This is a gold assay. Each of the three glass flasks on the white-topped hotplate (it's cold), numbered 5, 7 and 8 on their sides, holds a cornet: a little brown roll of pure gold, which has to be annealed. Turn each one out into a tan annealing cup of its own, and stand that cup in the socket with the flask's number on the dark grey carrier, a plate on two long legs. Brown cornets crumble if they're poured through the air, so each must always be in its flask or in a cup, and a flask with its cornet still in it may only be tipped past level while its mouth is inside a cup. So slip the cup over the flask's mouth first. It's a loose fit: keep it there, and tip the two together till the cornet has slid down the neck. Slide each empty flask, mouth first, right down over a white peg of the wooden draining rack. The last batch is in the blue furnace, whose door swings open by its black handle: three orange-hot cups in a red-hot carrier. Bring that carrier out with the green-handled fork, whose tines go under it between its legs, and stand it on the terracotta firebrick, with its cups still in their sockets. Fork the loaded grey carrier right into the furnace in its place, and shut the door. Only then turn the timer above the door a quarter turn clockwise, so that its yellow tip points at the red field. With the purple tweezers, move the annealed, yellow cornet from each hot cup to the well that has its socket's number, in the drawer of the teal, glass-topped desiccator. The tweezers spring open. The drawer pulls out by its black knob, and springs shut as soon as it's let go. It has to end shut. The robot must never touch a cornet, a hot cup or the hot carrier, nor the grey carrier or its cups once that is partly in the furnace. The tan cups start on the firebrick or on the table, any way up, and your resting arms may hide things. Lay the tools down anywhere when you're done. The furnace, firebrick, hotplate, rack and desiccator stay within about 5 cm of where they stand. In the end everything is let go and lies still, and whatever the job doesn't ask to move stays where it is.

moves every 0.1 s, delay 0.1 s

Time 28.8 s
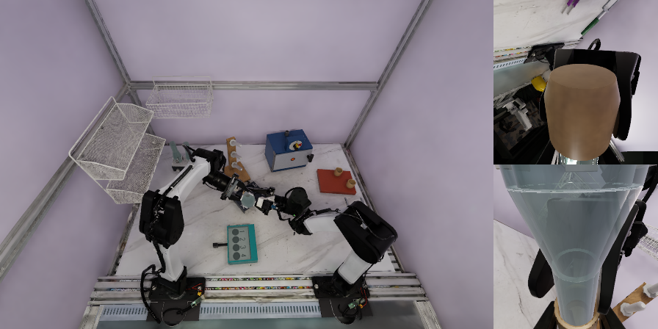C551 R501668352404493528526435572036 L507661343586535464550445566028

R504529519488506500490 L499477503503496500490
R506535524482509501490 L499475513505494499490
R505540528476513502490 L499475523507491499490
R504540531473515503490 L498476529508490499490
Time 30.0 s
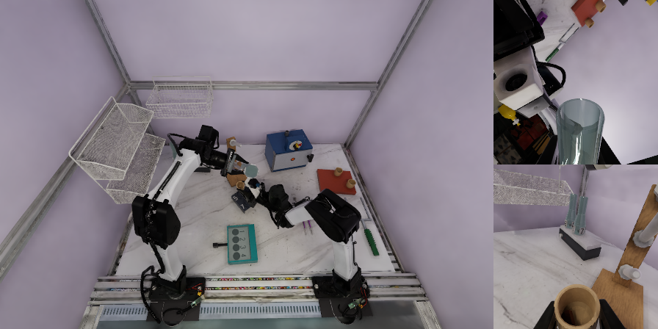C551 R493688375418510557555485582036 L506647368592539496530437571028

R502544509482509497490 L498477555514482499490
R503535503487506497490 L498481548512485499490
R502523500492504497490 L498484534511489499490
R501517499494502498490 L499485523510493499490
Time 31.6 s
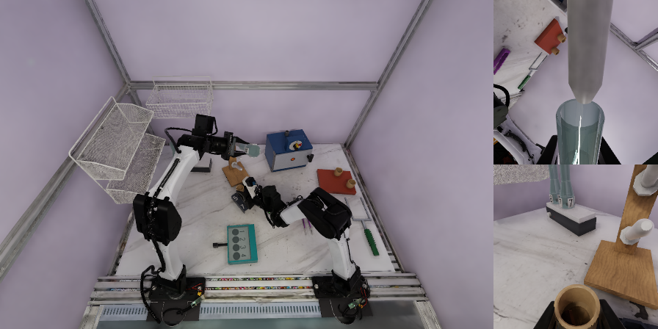C551 R493700378425523561563499578036 L505640386591537519516427566028

hold
R500502499 L499501501500499500490
R501504499501499500490 L499501503
R501507497 L498503506500498501490
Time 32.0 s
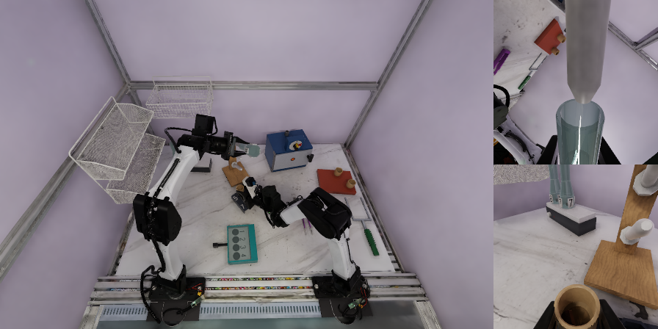C551 R493700378425524561563499578036 L505640386591537519516426566028

R502508497 L496505508
R502506497502499500490 L497505508
R502504497 L497508509
R502504497 L498511509
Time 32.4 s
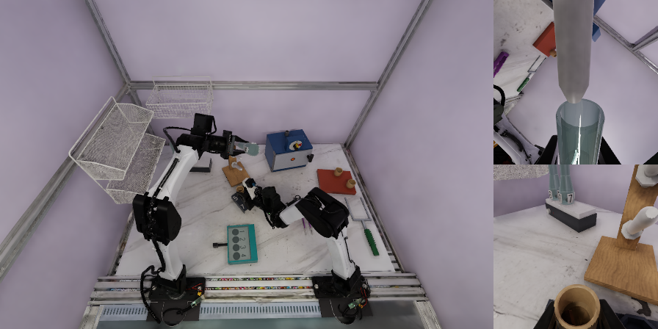C551 R493703378425524561563499578036 L504639387590537521515426565028

R502505497 L497513510
R502505497 L498511508
R502505497 L498509507
R502505497 L499507505
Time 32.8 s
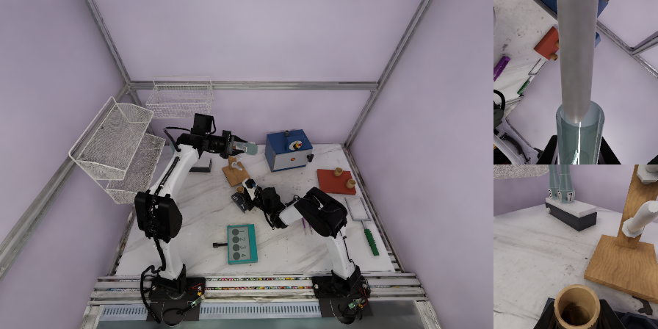C551 R493704378425524561563499578036 L503642389590538522515426566028

R502504497 L500506504
R502503497 L500505503
R502502497 L500505502
R502502497 L500504502
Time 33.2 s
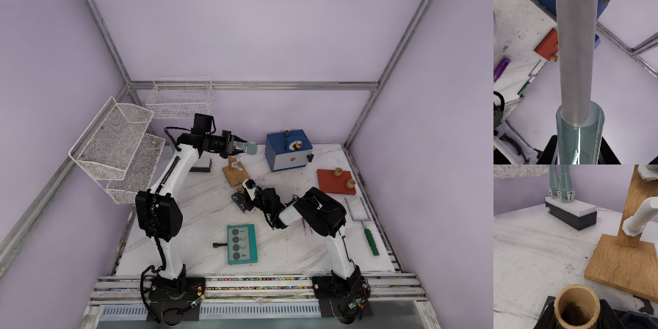C551 R493704378425523561563499578036 L503642390590538522516426565028

R502501497 L500505502
R502501497 L500504501
R502501497 L500503500
R501501498 L501501499
L501500498
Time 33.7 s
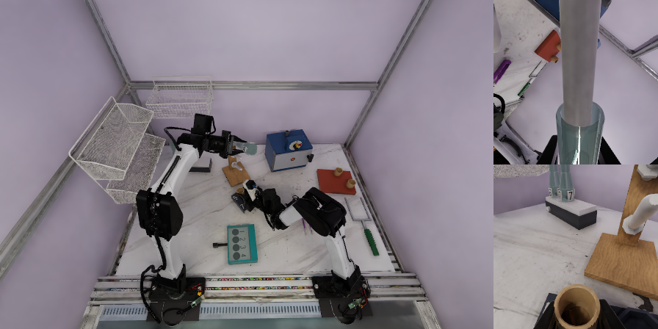C551 R493705378425523561563499578036 L502643391590538522516426566028

L501500498
L501500498
hold
L499502501
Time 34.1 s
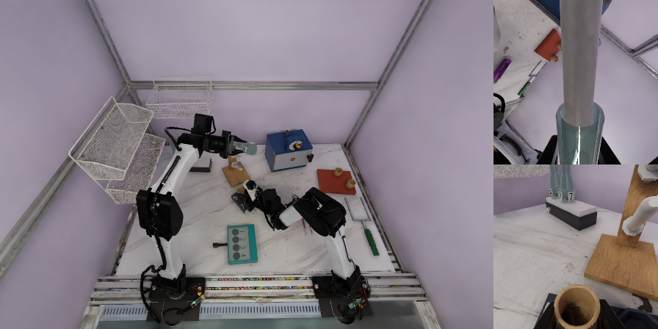C551 R493705378424523561563498578036 L502643391590538521516426566028

L498504504
L494510512
L491515518
L488518523
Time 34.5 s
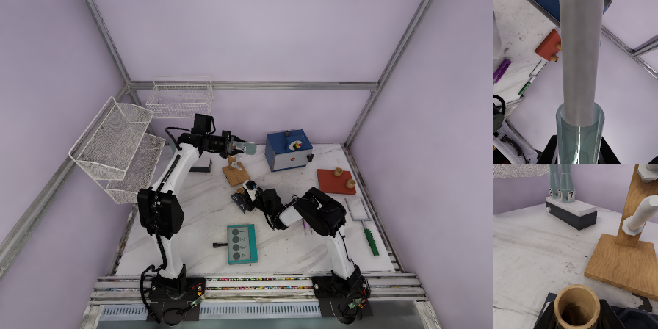C551 R493705378424523561563498578036 L502645393590538521516426566028

L488519522
L492513515
L494510510
L495507507
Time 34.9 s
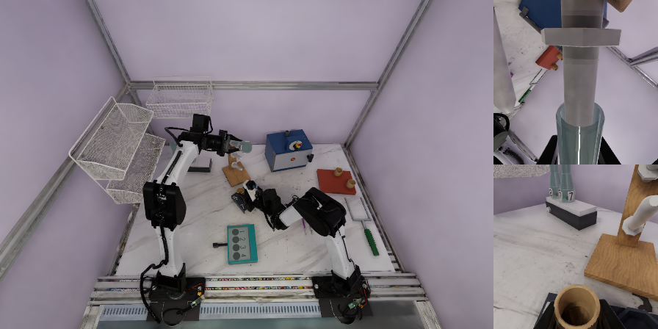C551 R494705378424523561563498578036 L498651400590538522515426566028

L495506508
L495507507
L496508506
L497505503
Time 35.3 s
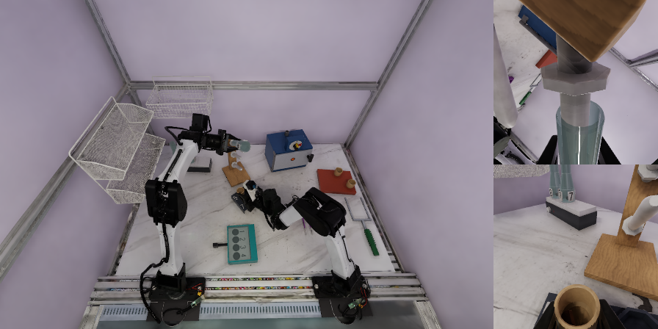C551 R494705378424523561563498578036 L496653404590538522515426565028

L498504502
L497504502
L497506504
L496506504
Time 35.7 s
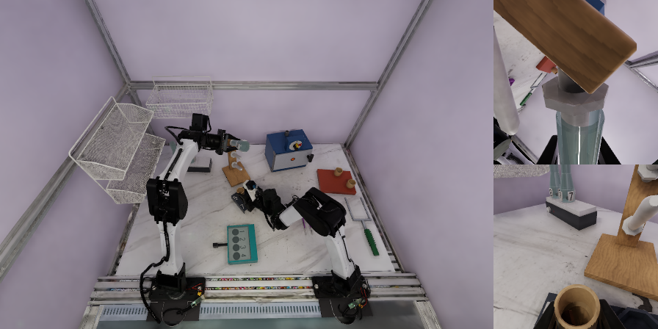C551 R494705378424523561563498578036 L496654405590538522515426565028

L498504502
L499502499
L500501498
L500501498
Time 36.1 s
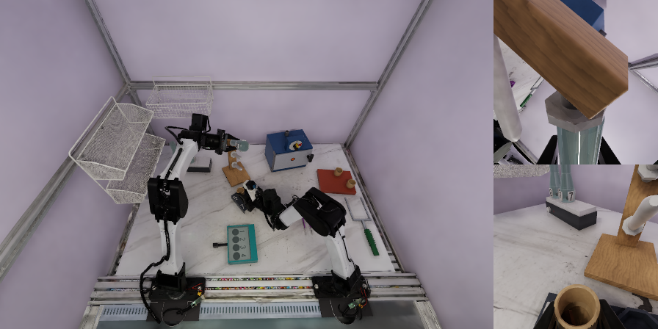C551 R493705378424523561563498578036 L495655406590538522515426565028

L500501498
L500501498
L500501498
R500500500500500500514 L500501499499500500515
R500500500500500500512 L500501499499500500515
